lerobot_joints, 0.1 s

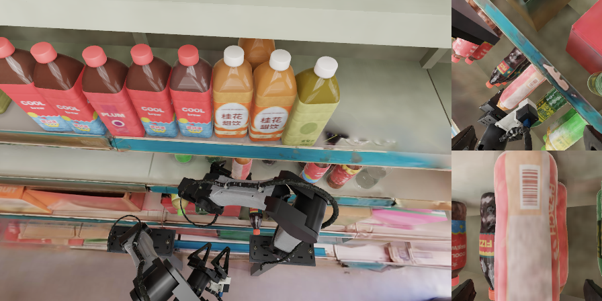R joints 69 91 51 -56 63 -82, 224 -67 449, 81 -38 -46, 42 91 0, 91. L joints -132 133 53 -72 -73 -20, -11 -20 352, 88 -45 -14, 22 65 -72, 91. Camera -146 -45 1236, 49 2 -87, 6 -100 1
{"right_j1.pos": 68.6, "right_j2.pos": 91.2, "right_j3.pos": 50.7, "right_j4.pos": -56.4, "right_j5.pos": 62.7, "right_j6.pos": -81.9, "right_grip.pos": 98, "left_j1.pos": -132.4, "left_j2.pos": 132.8, "left_j3.pos": 52.8, "left_j4.pos": -71.8, "left_j5.pos": -72.6, "left_j6.pos": -19.8, "left_grip.pos": 97}

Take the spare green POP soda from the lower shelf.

{"right_j1.pos": 73.7, "right_j2.pos": 74.7, "right_j3.pos": 44.2, "right_j4.pos": -57.9, "right_j5.pos": 59.4, "right_j6.pos": -83.8, "right_grip.pos": 97, "left_j1.pos": -126.6, "left_j2.pos": 124.7, "left_j3.pos": 46.7, "left_j4.pos": -54.4, "left_j5.pos": -67.2, "left_j6.pos": 7.8, "left_grip.pos": 97}
